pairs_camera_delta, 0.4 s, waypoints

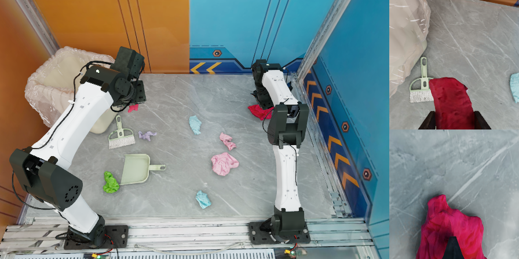R 324 -99 1027, 35 44 83, 27 80 -54, 0. L -210 -109 769, -11 -1 99, 98 -17 11, 39. Camera 851, 2 -53 -85

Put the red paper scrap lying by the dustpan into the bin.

L: position x=-130 y=-95 z=-45 rotation rx=+6.5 ry=-4.4 rz=-1.9 grip=-4
